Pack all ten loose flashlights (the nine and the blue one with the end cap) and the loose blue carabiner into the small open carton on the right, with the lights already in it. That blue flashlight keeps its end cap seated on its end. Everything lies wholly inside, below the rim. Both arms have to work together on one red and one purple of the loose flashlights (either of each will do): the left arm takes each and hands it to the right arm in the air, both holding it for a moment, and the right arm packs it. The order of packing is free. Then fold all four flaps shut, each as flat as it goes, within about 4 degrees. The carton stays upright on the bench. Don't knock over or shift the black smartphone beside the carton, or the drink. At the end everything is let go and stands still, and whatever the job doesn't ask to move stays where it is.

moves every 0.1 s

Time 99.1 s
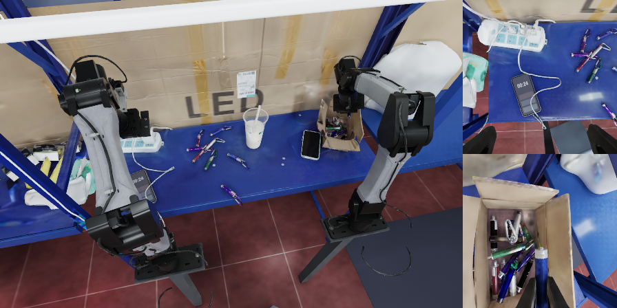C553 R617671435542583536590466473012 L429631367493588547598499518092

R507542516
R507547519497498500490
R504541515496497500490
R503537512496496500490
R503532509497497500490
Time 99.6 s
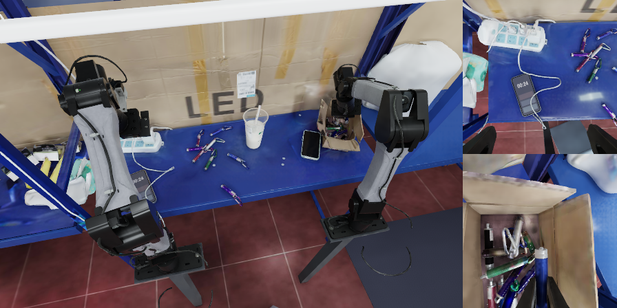C553 R619681439542583537590468471012 L429631367493588547598499518092

R504533508497497500490
R503535506495497500490
R503532504495497500490
R502526503495497499490
R502525502495497499490
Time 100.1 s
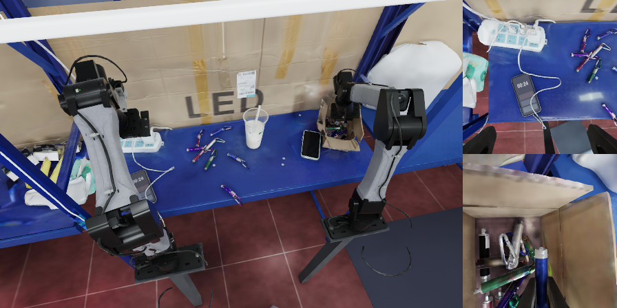C553 R620686441542583538590468470012 L429631367493588547598499518092

R502525502495497499490
R502528501495497499490
R503529500494497499490
R503527500494497499490
R502524500494497500490
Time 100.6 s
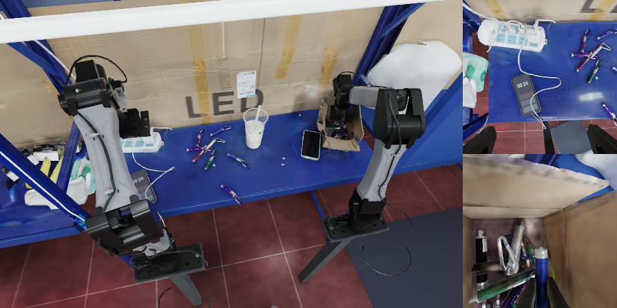C553 R620689442542582538590468470012 L429631367493588547598499518092

R501521500494497500490
R501520499494497500490
R501520499494497500490
R501520499494497499490
R500520498494497499490
R500517498495497500490
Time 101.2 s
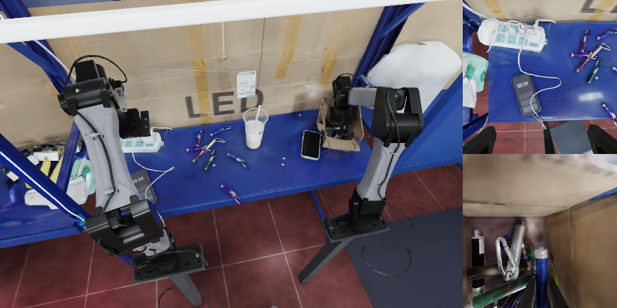C553 R621693442541584536590467473012 L429631367493588547598499518092

R500510498497498500490
R500503500
hold
hold
hold
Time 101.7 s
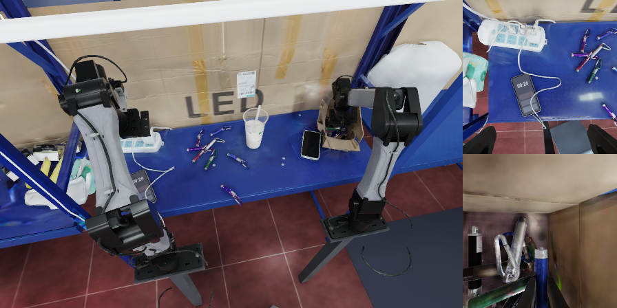C553 R621694441541584536591467475012 L429631367493588547598499518092

hold
R500500499499500500514
R500500499499500500512
R500500500500500500510
hold
hold
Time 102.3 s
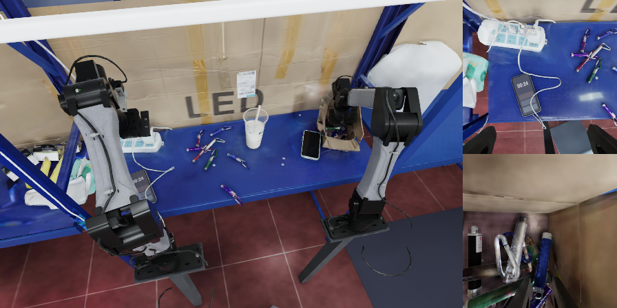C553 R621694441541584536591467475023 L429631367493588547598499518092

hold
R497488498
R494476496
R490454490
R487432485
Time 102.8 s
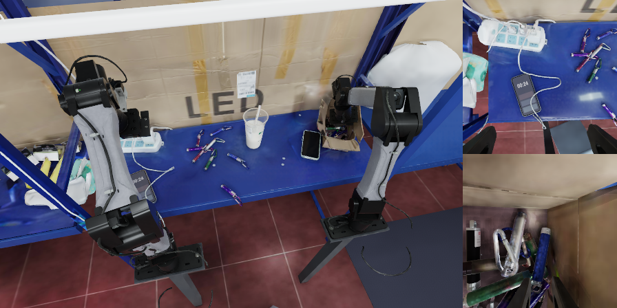C553 R620692440541585533591466476023 L429631367493588547598499518092

R477419476503502503500
R480434478504502503500
R477444467502503505500
R473466462500504509500
R464474460500504512500
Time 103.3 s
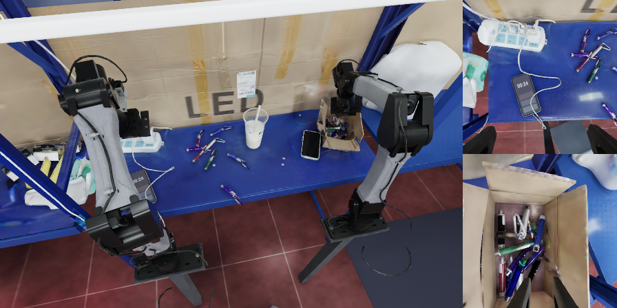C553 R612673434537586536592471475023 L429631367493588547598499518092

R458476462503504515500
R468483468502504513500
R470489466501505513500
R468491465501506514500
R461490461502505516500
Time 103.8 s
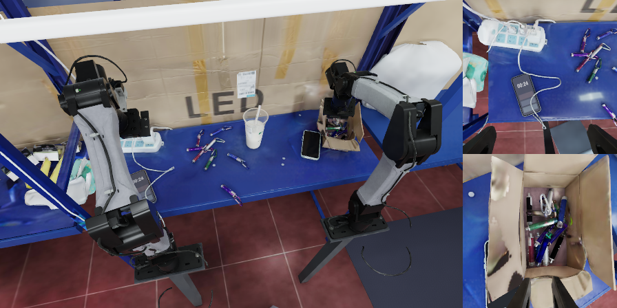C553 R599670425524589538595486472023 L429631367493588547598499518092

R469488468502504514500
R470488469502504514500
R468490468502504514500
R461491462502503515500
R470490468501503513500
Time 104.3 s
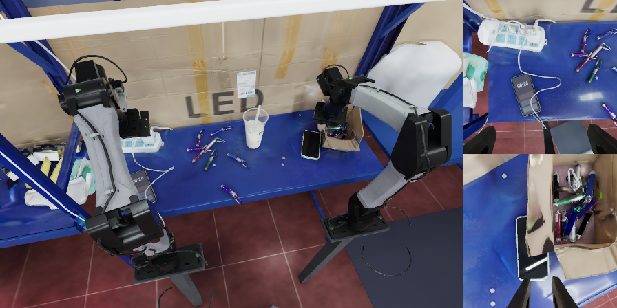C553 R586668416511591541596502471023 L429631367493588547598499518092

R470491471502501512500
R468495472502498511500
R460498468503494511500
R469494477504496510500
R469494485507492508500
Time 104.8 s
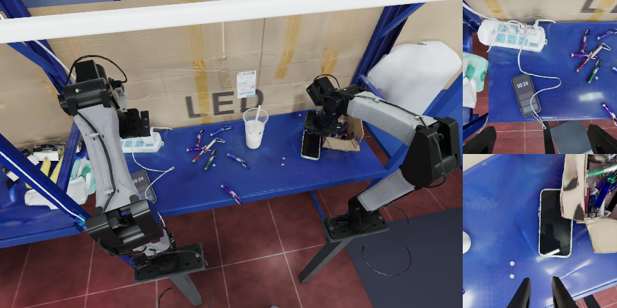C553 R574670406500591540597510478023 L429631367493588547598499518092

R466496490509486506500
R459500488510480505500
R458499490511476504500
R458497493512475504506
R458496494512474504506
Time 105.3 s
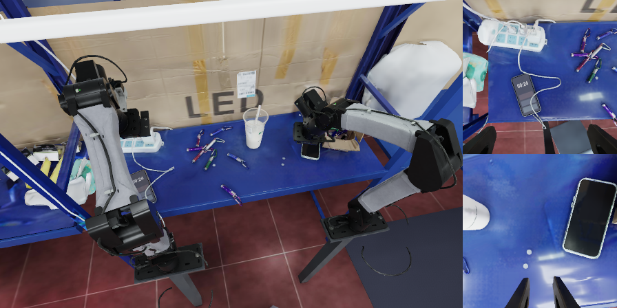C553 R561675401488589543599512503027 L429631367493588547598499518092

R457496494512473504505
R457496493512472504500
R456496493512472504500
R455497493512471504500
R455499493512471504500
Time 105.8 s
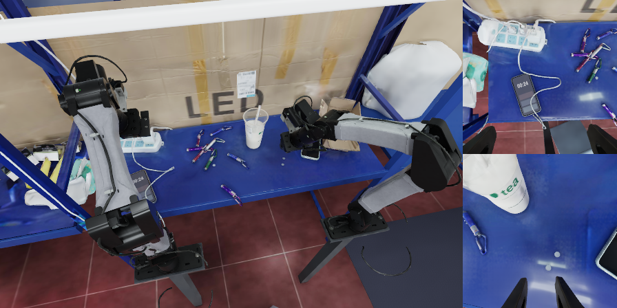C553 R547678397472585545593511536030 L429631367493588547598499518092

R454502492511471503500
R454504491510471503505
R452503490510471503505
R452503490511471503505
R451503489511470504500
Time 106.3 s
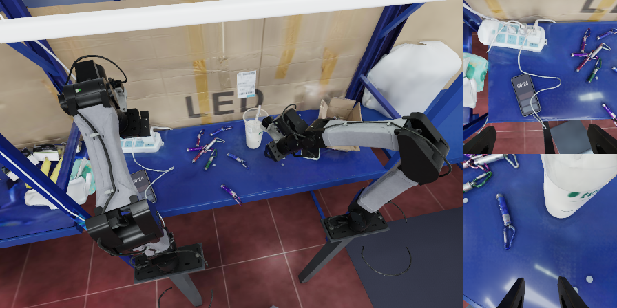C553 R533684393459582540575506565036 L429631367493588547598499518092

R450504493510473504500
R448504498509475504500
R453500501508480505500
R454492509507486507500
R456484515507491509500
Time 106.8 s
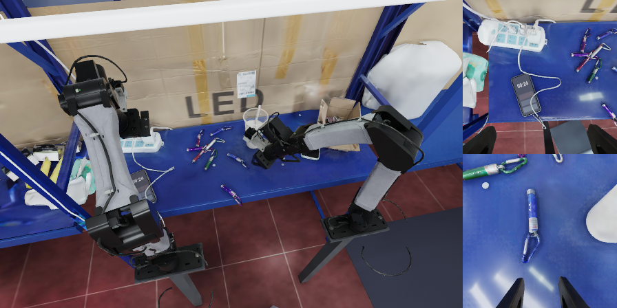C553 R521692392453582533559501581036 L429631367493588547598499518092

R458483517506494508500
R464486514505496507500
R469487511504496506500
R473487508504497506500
R475486507503497506500
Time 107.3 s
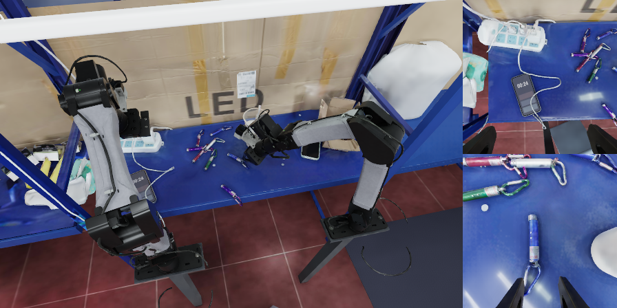C553 R514694397452581533557501582036 L429631367493588547598499518092

R476485506503497506500
R476485506503497506500
R477486505503497506500
R477487505503497506500
R479487504503497506500
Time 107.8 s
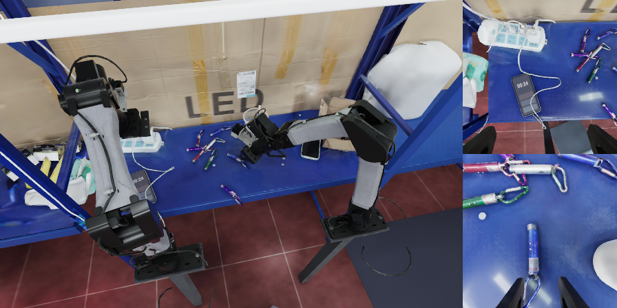C553 R511695399451581533557501582036 L429631367493588547598499518092

R480485502503497506500
R482484501503497506500
R482483501503497506500
R483483501503497506500
R483484501503497506500
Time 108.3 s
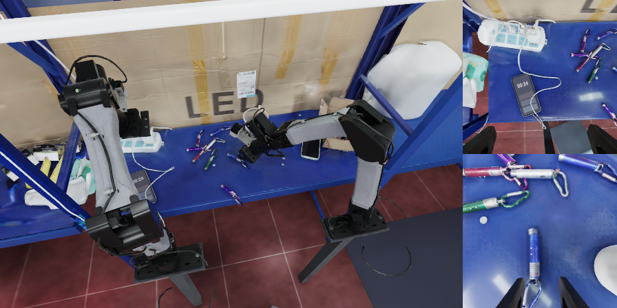C553 R509694400450580534557501582036 L429631367493588547598499518092

R486486500503497505500
R491491500502498503500
R496495500
R499497501
hold
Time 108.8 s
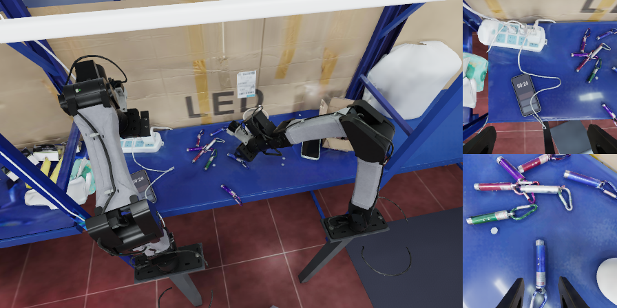C553 R506691400447577534555501584036 L429631367493588547598499518092

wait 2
R500502500500498500500
R499504499500495500500
R499510499500495500500
R501516500500497500500
R502522500
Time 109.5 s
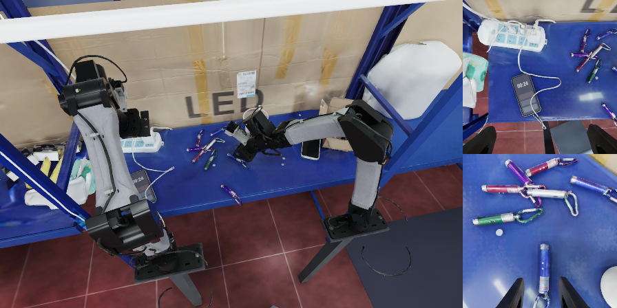C553 R504691400443576532551501586036 L429631367493588547598499518092

R505526500
R508526498
R509526498498500498500
R508523497498500498500
R508523497498500498500
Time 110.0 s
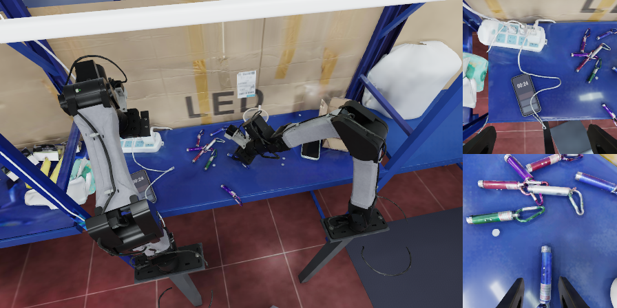C553 R503696400442575532550501587036 L429631367493588547598499518092

R509521497498501497500
R510522497497501497500
R510522497497501497500
R511522497497501497500
R511521496497501497500
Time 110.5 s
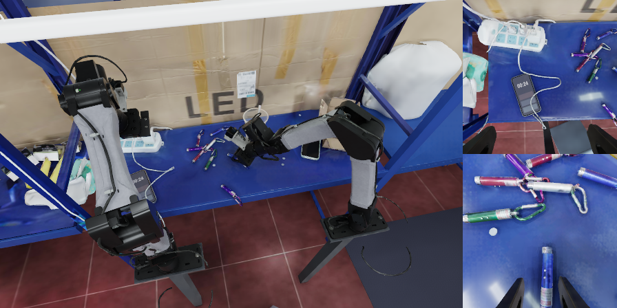C553 R503698400442575532549501587036 L429631367493588547598499518092

R511518497498501497500
R510517497498501497500
R510516497497501497500
R511517496497501496500
R511517496497501496500
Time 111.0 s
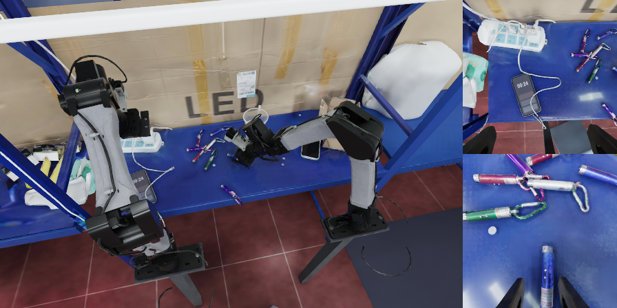C553 R503699399442575532549501587036 L429631367493588547598499518092

R510515497498501497500
R507509499498501498500
R504503502
R501499503
R501498502
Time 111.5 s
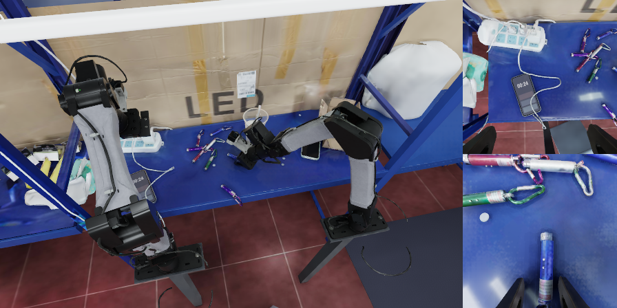C553 R505703399444577531550502587036 L429631367493588547598499518092

hold
hold
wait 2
R500499500500500500464
R499499500500500500464
R499499500500500500484
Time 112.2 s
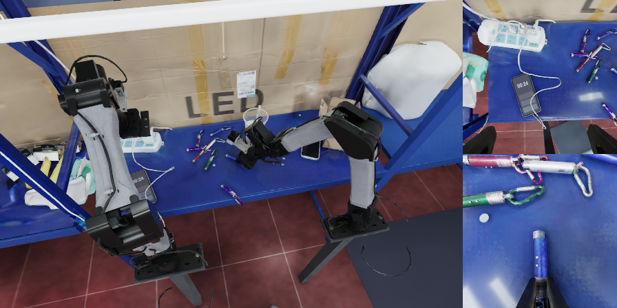C553 R505703399444577531550502587012 L429631367493588547598499518092

R500499500500500500489
R500499500500500500489
R500499500500500500489
R502488498
R504476497
R515469490
R524461484
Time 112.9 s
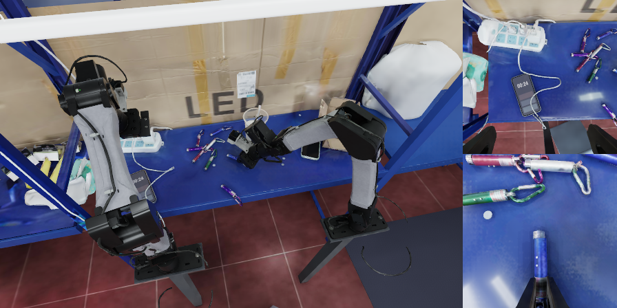C553 R507699398444577531550502587012 L429631367493588547598499518092

R532460479
R528475481
R535474482498505498490
R543467482496509498490
R549454488494516498490
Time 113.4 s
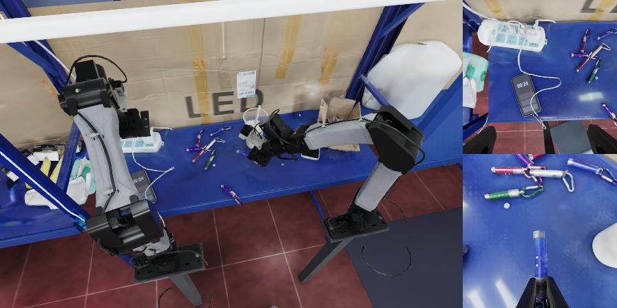C553 R518685391443576532552503585012 L429631367493588547598499518092

R548445497493522500490
R546453504491527499490
R545459507490529498490
R546468507491530498490
R548473506491530498490
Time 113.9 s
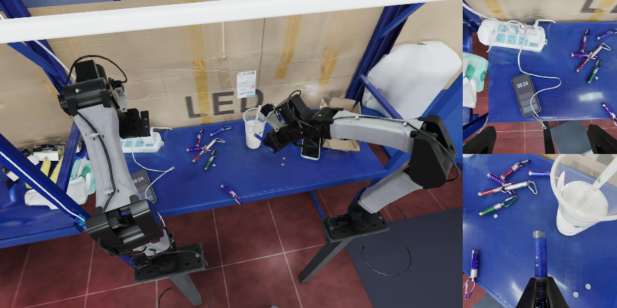C553 R531668394452578540574511566012 L429631367493588547598499518092

R548482505492531498490
R548487506492531499490
R546491507493531500490
R546491508494531500490
R544490507495531501490
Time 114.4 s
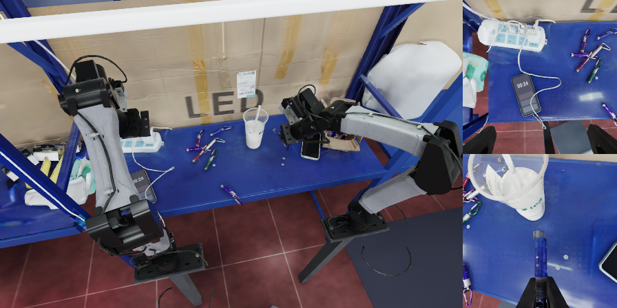C553 R546667397467583545592516536012 L429631367493588547598499518092

R544490507495531501490
R544489507495531501490
R544488507495531501490
R543489506496530500490
R544490505496530500490
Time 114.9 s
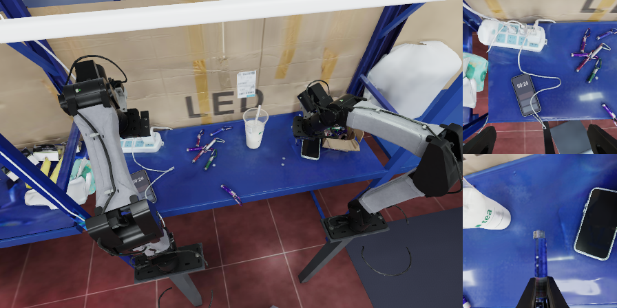C553 R560667401482587546598520501012 L429631367493588547598499518092

R546491506495530500490
R549492507495530499490
R549493513497524498490
R547497517499518496490
R546499520499514495490
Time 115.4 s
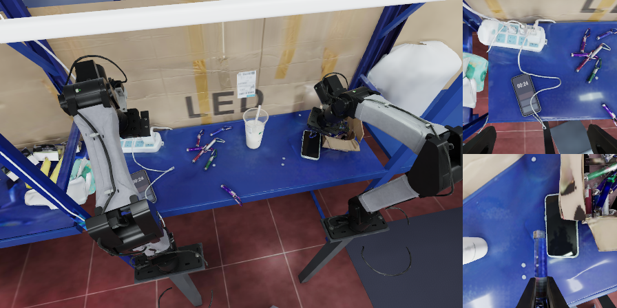C553 R577666407495589546593522469012 L429631367493588547598499518092

R532499515499508496490
R528498519501502495490
R527498523503498495490
R531498531505497495490
R522495528506496496490
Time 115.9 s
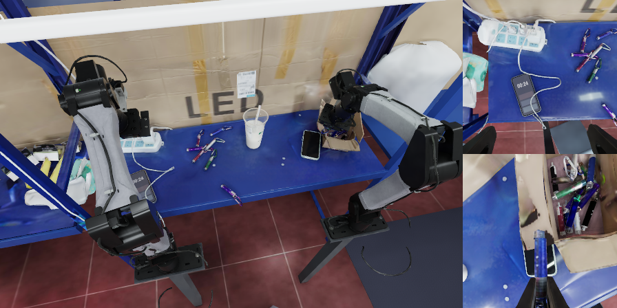C553 R590669414502590544591517462012 L429631367493588547598499518092

R520493530507494496490
R521492534508493496490
R528493539508494496490
R521493532507495497490
R517493530507494497490
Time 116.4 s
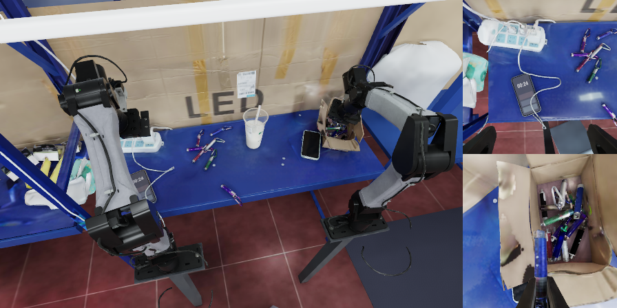C553 R600671424503588547592516465012 L429631367493588547598499518092

R515491528507494497490
R517491528507495497490
R515492526507496497490
R511492522506496497490
R508491519506496497490
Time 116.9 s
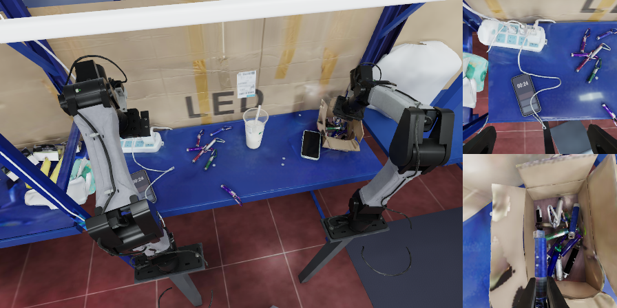C553 R606672430503586550593516468012 L429631367493588547598499518092

R508491518505497497490
R508491517505497497490
R508491516505498498490
R508492515505498498490
R507491515505498498490
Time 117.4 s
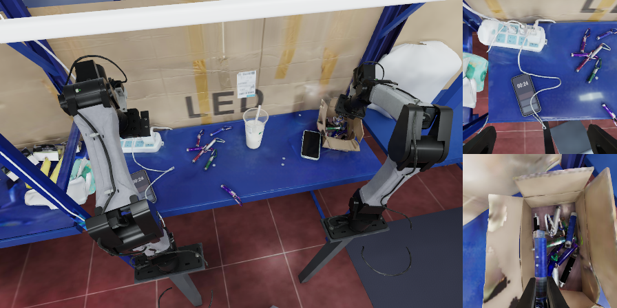C553 R609672433503586552594515470012 L429631367493588547598499518092

R506491514505498498490
R504491513504498498490
R502491511504498498490
R501491510504499498490
R501492508503499499490
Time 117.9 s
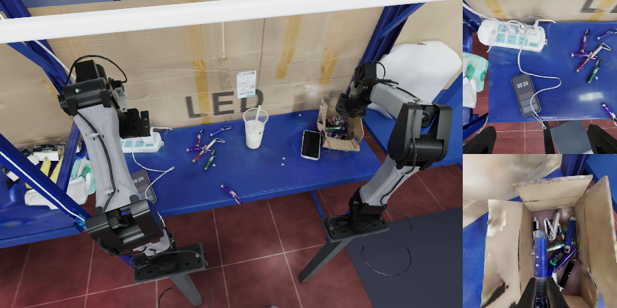C553 R609672435503585553594515471012 L429631367493588547598499518092

R501492508503499499490
R501493507503499499490
R501496504
R501498502
hold
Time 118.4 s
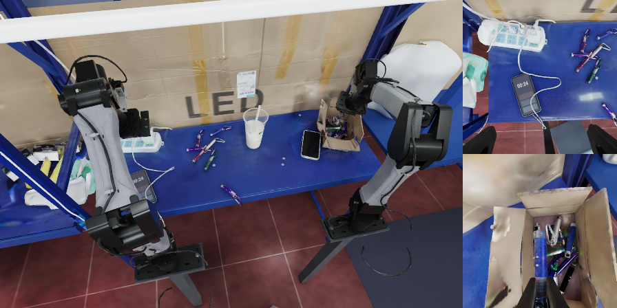C553 R610670436503584555595515472012 L429631367493588547598499518092

hold
hold
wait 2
R500510506501500503490
R501519511502500507490
R501531517503500511490
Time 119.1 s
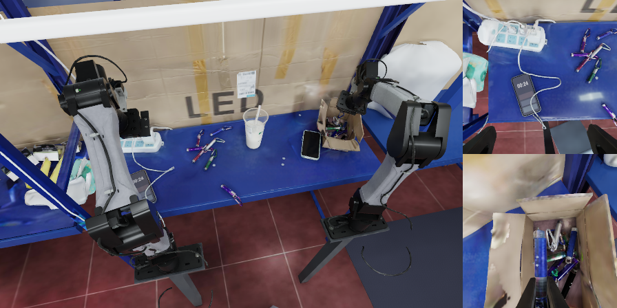C553 R611671439501582557594518472012 L429631367493588547598499518092

R500540518503500514490
R497543517503500515490
R494531512503500512490
R492525509503500509490
R492521506503500507490
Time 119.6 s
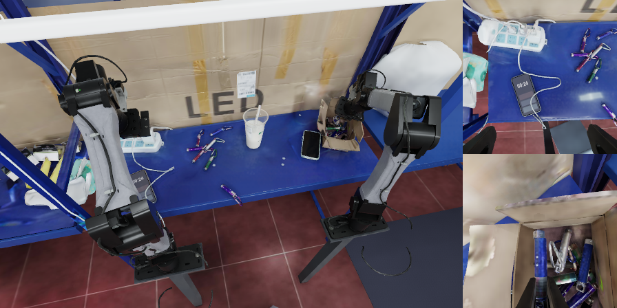C553 R612683446491580560592530474012 L429631367493588547598499518092

R493524504501501506490
R494527500499501506490
R495524499498502505490
R495518497498502504490
R496516496498502504490
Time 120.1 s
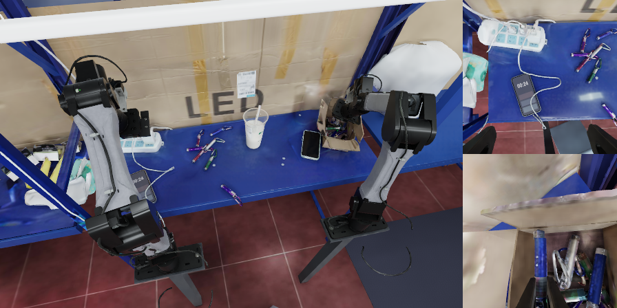C553 R611688449489578561591532475012 L429631367493588547598499518092

R495517495498502503490
R495520494497502503490
R495522493497501503490
R494521493497501503490
R494518493497501503490
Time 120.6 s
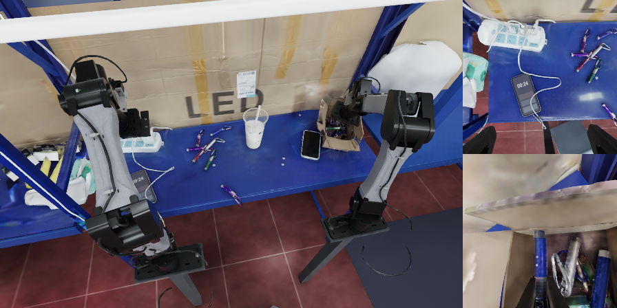C553 R611691449489578561591533475012 L429631367493588547598499518092

R494514493497501503490
R494512492497501503490
R494512492497501503490
R494511492497501503490
R494511492497501503490
R495510493497501502490
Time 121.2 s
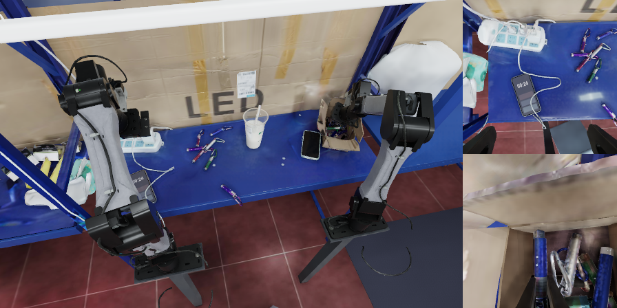C553 R610693449488579561590534474012 L429631367493588547598499518092

R497507495
R498504497
R499502499
hold
hold
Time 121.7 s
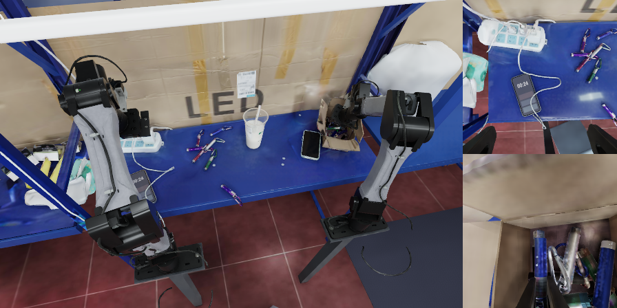C553 R610694448488579560590534472012 L429631367493588547598499518092

hold
R499500500500500500514
R499500500500500500512
R499500500500500500510
hold
hold
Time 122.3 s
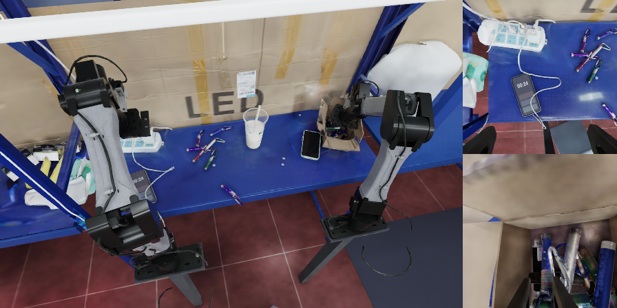C553 R610694448488579560590535472023 L429631367493588547598499518092

hold
R501488496
R503477492
R502456483
R502434474
R494421467501499498500
R486420462499498496500
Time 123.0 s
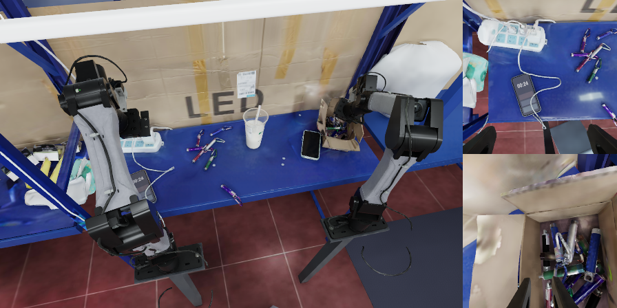C553 R609679442488579561590535473023 L429631367493588547598499518092

R475446460493497493500
R467470460488496490500
R467487461485497488500
R483492468488501489500
R487486470491502489500
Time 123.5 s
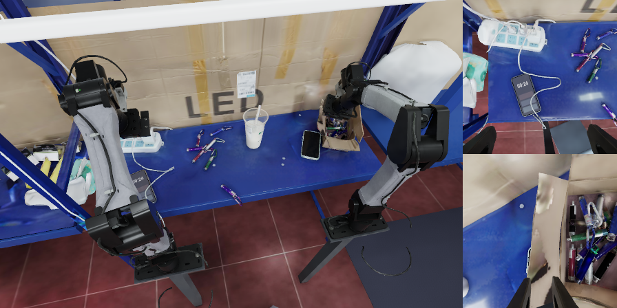C553 R593672432489586550595524479023 L429631367493588547598499518092

R485482471492501488500
R477478469493499487500
R484478475495500489500
R488483473496500490500
R488487471496499490500
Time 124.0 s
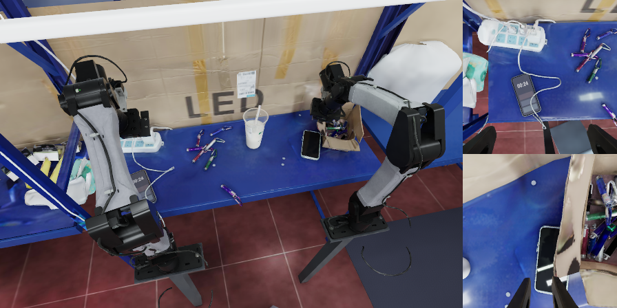C553 R581671424495590542598513484023 L429631367493588547598499518092

R481488468496497490500
R485486474498497492500
R488487475500497494500
R487489475501496495500
R481491471502493495500
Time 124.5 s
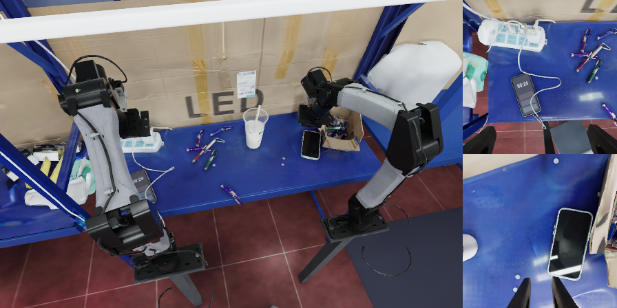C553 R568671416495592540600508495023 L429631367493588547598499518092

R487494473501494495500
R489498474501494495500
R488499476502494496500
R481500473503491496500
R485496480504493498500
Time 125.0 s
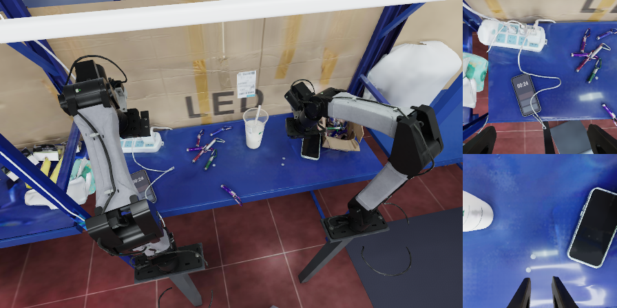C553 R557675405492593536599504510023 L429631367493588547598499518092

R484495484505493499506
R482495485506493499506
R475497480506490499500
R482495485506493499500
R483497487506494500500
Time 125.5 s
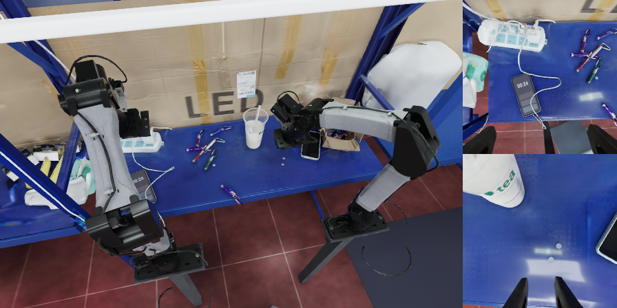C553 R545678396486592536597505525028 L429631367493588547598499518092

R481499487506493499500
R475502482505490499500
R481500487505493499500
R482504488504493498500
R480508487504493497500
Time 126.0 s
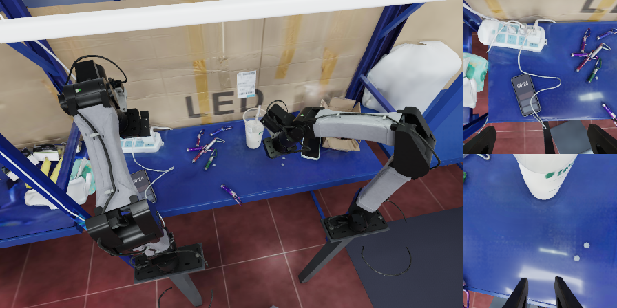C553 R534679389479591536592506538028 L429631367493588547598499518092

R473510483504490497500
R481507488504493497500
R480505490504493498506
R477503490505492499506
R470505485505489499500
